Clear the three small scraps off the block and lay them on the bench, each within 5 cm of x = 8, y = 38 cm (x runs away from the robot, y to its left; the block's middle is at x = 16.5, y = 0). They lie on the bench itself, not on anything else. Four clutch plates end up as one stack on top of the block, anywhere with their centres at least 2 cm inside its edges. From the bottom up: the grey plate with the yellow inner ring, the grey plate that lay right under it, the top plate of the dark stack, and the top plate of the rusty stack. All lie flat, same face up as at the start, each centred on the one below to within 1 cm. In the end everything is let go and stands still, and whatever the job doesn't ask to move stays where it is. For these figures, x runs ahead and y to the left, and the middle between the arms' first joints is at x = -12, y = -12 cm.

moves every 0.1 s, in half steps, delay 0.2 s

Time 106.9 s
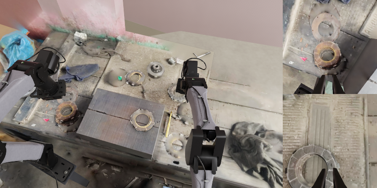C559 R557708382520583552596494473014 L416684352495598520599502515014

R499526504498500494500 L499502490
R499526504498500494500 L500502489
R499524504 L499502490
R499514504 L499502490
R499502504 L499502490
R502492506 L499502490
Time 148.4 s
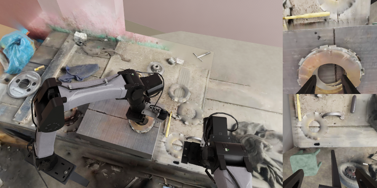C559 R551679291507596525597499476091 L499693332513599493466498406046

L494524506496498506519
L500500500500500500519
L500500500500500500519
L500500500500500500519
L501502502500500500519
L501502502500500500496
L501500502
L500500500
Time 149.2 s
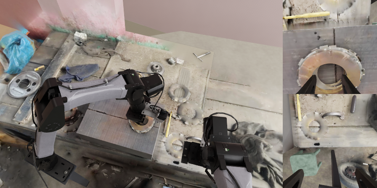C559 R551679291507596525597499476091 L499693332513599493466498406046

hold
hold
hold
hold
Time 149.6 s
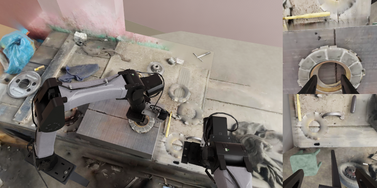C559 R551679291507596525597499476091 L499693332513599493466498406043

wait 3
L502498499500500500476
L506496498501500497476
L506496498499500498487
L504496501
L504496501
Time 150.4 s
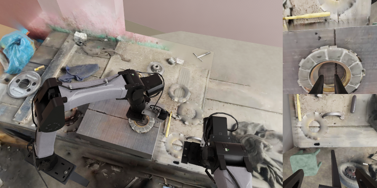C559 R551679291507596525597499476091 L499693332513599493466498406020

L504496501
L504496501
L504496501
L504496501
L504496501
L504496501
L504498501
L503498501
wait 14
L501502502
L500504500
L500506500499500503500
L501506497
L499512498
L497516499498500505500
L497520499498500505500
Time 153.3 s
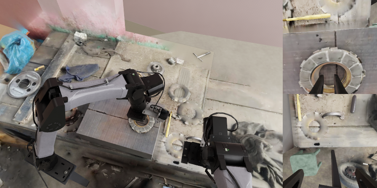C559 R551679291507596525597499476091 L500693332514599493466498406019

L495524498496500508500
L497524497496500508500
L500500500500500500500
hold
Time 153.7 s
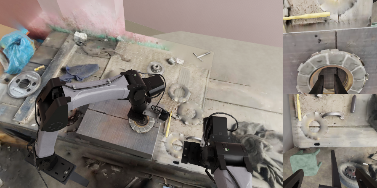C559 R551679291507596525597499476091 L500695332512599492466497406019

hold
hold
L499500498500500500527
L497500499500500500527
L499502504503500501515
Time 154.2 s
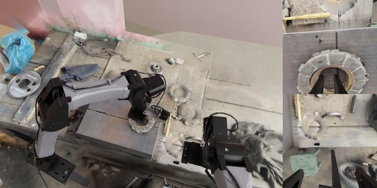C559 R551679291507596525597499476091 L500695331512599491466495406031

L498504507
L498504507
L498504507
L498504507
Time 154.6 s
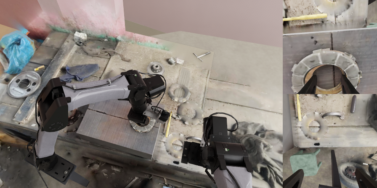C559 R551679291507597525597499476091 L500694330512599490465495406044

L498504507
L498504507
L498504507
L500504506
L499504504
L499504504
L499504504
L499504504
L499504504
L498498505
L496494506
L492494503501500504500
L487494500499500504500
L487494498500500506500
L486494496498500507500
L488494496
L488494496
L488494496
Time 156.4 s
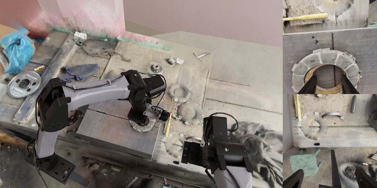C559 R551679291507597525597499476091 L500694331511599491465496406044

L487494494
L487494494498500505500
L487496494498500505500
L487496494496500506500
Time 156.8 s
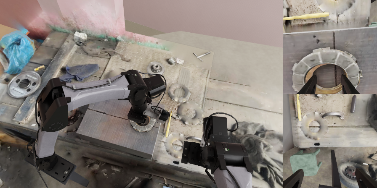C559 R551679291507597525597499476091 L500694331511599492465496406044

L488496491496500506500
L489496493496500506500
L487494494498500505500
L487496494498500505500
L487496494496500506500
L489496493496500506500
L489496493496500506500
L487496494498500505500
L487496494498500505500
L487496494496500506500
L488496491496500506500
L488496491496500506500
L487494494498500505500
L487496494498500505500
L487496494496500506500
L488496491496500506500
L488496491496500506500
L487496494496500506500
L484494491496500508500
L480492490494500508500
L476492487495500510500
L474490486494500513500
L474490486494500513500
L474490486493500511500
L478492486493500509500
L478494486493500509500
L478494486493500509500
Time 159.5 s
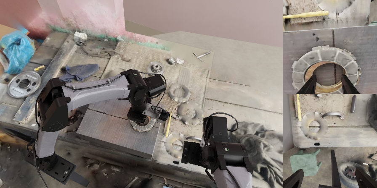C559 R551679291507597525597499476091 L500694331510599492465496406045

L478494486493500509500
L478494486493500509500
L478494486493500509500
L481494488494500508500
L486496490496500506500
L491496493
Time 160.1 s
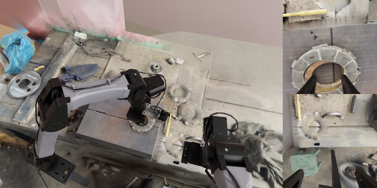C559 R551679291507597525597499476091 L498693331508599491466494406045

L494498494
L494498494
L494498494
L494498494
L494498494
L494498494
L494498494
L494498494
L494498494
L494498496
L496498495
L496498495
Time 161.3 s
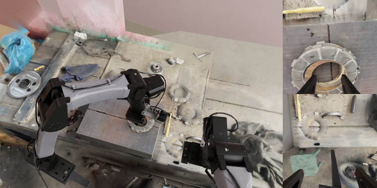C559 R551679291507597525597499476091 L497693330506599491466493406045

L499498496
L499498496
L501500502
L505502507501500497500
L507502513502500495500
L508504516504500494500
L511504519504500494500
L512504523506500492500
L512504523506500492500
L514504521506500492500
L513504519506500492500
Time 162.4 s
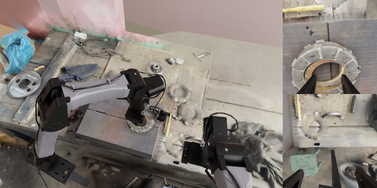C559 R551679291507597525597499476091 L497693331506599490466493406045

L515504518506500492500
L512504517506500492500
L512504517506500492500
L512504517504500492500
L512504517504500494500
L512504517504500494500
L512504517504500494500
L512504517504500494500
L512504517504500494500
L512504515504502494500
L510504511504502494500
L510504509
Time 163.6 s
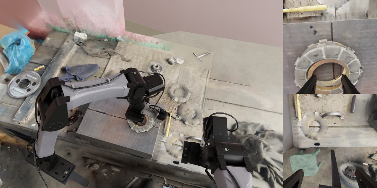C559 R551679291507597525597499476091 L497693332507599491466494406045

L508504510
L505504509
L505504507
L505504507
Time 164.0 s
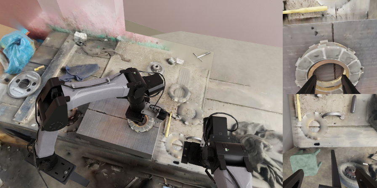C559 R551679291507597525597499476091 L498693332508599491465495406045

L505504507
L505504507
L505504507
L505504507
L505504507
L504504505
L502504506
L502504506
L501504504502498499478
L501504504502498499478
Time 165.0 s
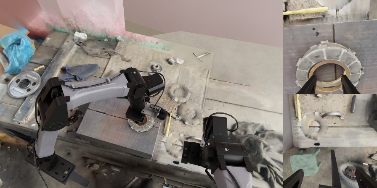C559 R551679291507597525597499476091 L498693332508599492465495406045

L497504499501500502488
L492504494
L490504491
L490504491
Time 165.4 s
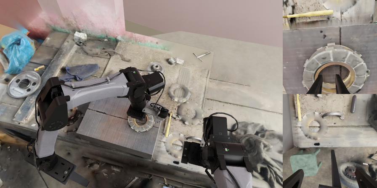C559 R551679291507597525597499476091 L500693334511599494466498406024

L490482491
L490460491
L473432495497496503500
L449414499496492506500
L415430500494476506500
L400434499495464504500
L393444497497456499500
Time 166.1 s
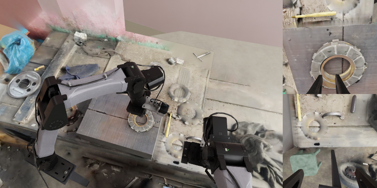C559 R551679291507597525597499476091 L497687337512599495469498405024

L394458495496450499500
L400476499496448499510
L410482504497446497510
L413484507501446496514
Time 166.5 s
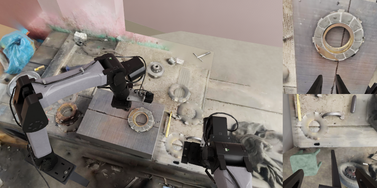C559 R551679291507597525597499476091 L481681339513599496492498400028

L417482510502446495508
L417482512504446494512
L417484512502446495508
L417486510502446495512
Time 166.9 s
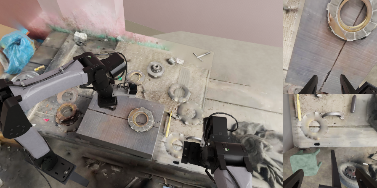C559 R551679291507597525597499476091 L468680342515599500518498402045

L419486509502446495508
L419488509504448494513
L419490509504448494509
L417490510505448496512
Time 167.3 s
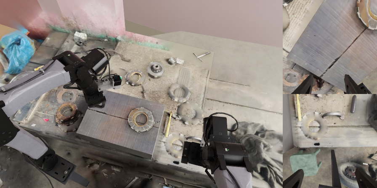C559 R551679291507597525597499476091 L455679345516599506544498410060

L419492509505448496508
L419492509505448496512
L418492508503448497508
L419492509504448499512
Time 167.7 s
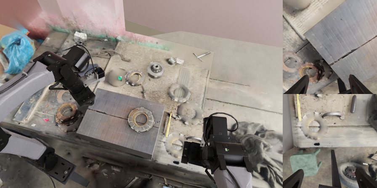C559 R551679291507597525597499476091 L442679348515598512567499425076

L420494509506450498509
L420496507506450498509
L422494506506450498505
L448492503504464499500
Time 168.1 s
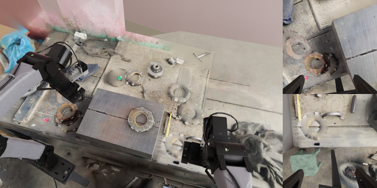C559 R551679291507597525597499476091 L429679352512598517584499446090

L456494503504470499500
L462496501504472499500
L458496500504472499500
L463496498504474499500
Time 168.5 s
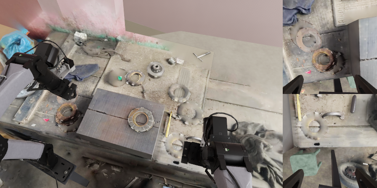C559 R551679291507597525597499476091 L421679354509598520592500462092

L471494497504478499500
L477494495504482501500
L481494494504484501500
L481494494504488501500
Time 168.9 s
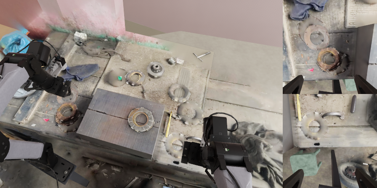C559 R551679291507597525597499476091 L415679356506597522596500472092

L481494494504492499500
L483494493502494499500
L487494494
L497494492
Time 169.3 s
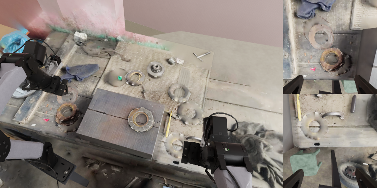C559 R551679291507597525597499476091 L412679357505597523598500478092

L502494493
L504494492
L504494492
L504494492
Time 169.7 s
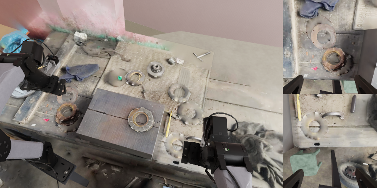C559 R551679291507597525597499476091 L411679357505597523598501478092

L504494492
L504494492
L504494492
L504494492
L504496492
L502500493
L502504495
L502504495
L502504495
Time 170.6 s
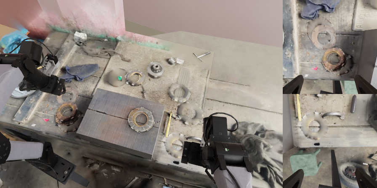C559 R551679291507597525597499476091 L411678356505597524598501478092

L502504495
L502504495
L502504495
L502504495
L502504495
L501504496
L501504496
L501504496
L501504496
L501504496
L501504496
L501504496
L501504496
L501504496
L501504497
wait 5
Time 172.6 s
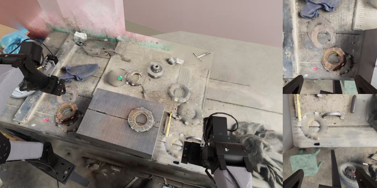C559 R551679291507597525597499476091 L411678356505597524598501478092

hold
hold
hold
hold
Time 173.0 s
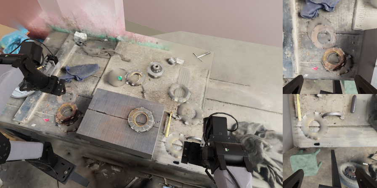C559 R551679291507597525597499476091 L411678356505597524598501478092

done
